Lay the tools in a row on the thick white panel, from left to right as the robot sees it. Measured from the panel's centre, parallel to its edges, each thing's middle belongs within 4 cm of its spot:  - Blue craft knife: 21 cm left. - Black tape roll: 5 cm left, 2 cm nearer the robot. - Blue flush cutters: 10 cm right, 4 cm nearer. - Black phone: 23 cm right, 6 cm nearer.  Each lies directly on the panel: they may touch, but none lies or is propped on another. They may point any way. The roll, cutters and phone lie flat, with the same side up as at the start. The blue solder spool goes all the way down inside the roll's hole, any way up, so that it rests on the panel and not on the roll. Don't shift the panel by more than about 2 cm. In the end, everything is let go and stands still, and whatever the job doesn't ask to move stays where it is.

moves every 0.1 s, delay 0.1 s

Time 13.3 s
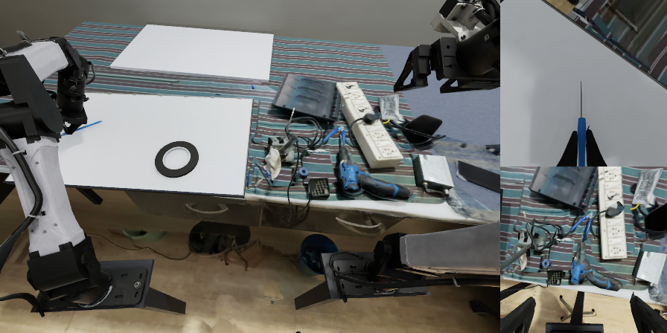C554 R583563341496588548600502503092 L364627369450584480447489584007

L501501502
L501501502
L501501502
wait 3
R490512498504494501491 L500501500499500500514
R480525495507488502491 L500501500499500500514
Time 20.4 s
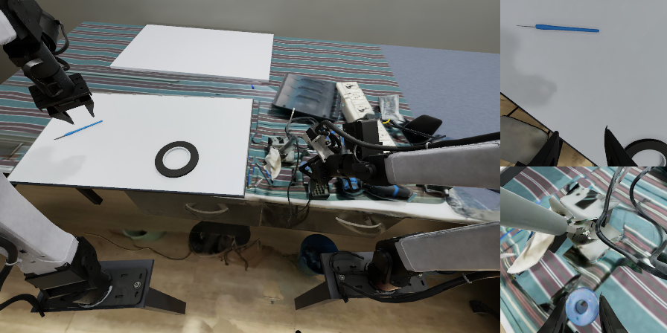C554 R543627345452569554577503564030 L396600355487598517580500559041

R501422507500500499490
R495418513496500499490
R488417519496499499490
R478438524498500499490
R470461526498500499490
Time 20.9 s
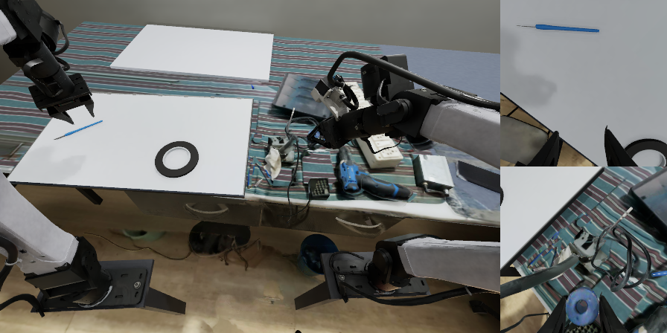C554 R540595350453574548577507564030 L396600355487598517580500559041

R469484521
R472492518
R459495515501502500490
R444495514503502501490
R431499507504503503490
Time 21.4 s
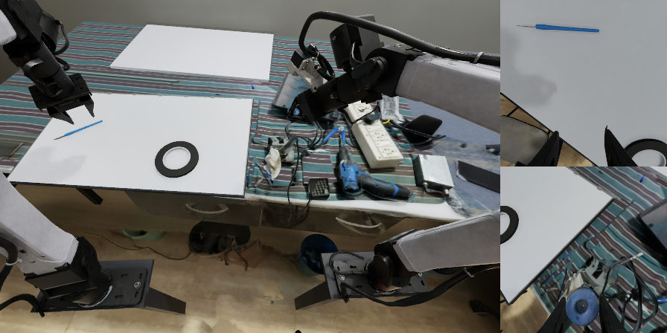C554 R523591357452575545574508566030 L396600355487598517580500559041

R429502500504505503490
R430505493504506503490
R431506492504507503490
R432507491505507504490
R432507491505508504490
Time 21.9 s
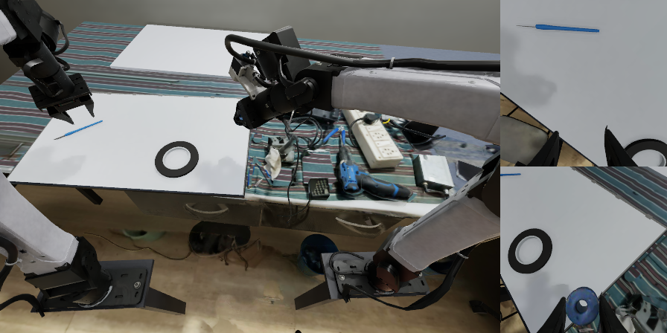C554 R490595353447570547572509568030 L396600355487598517580500559041

R432507491505507504490
R431505491506507504490
R434513494505507502490
R436521495504507500490
R450531501502506497490
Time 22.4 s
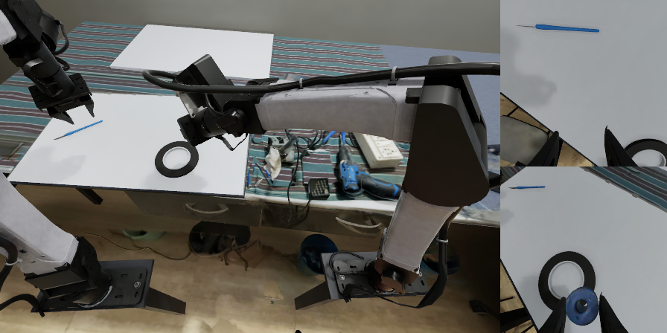C554 R462600347446567550573508568030 L396600355487598517580500559041

R463536504501506495490
R482522506501505496490
R494507505502504498490
R498496503503503500490
R498493502503502501490
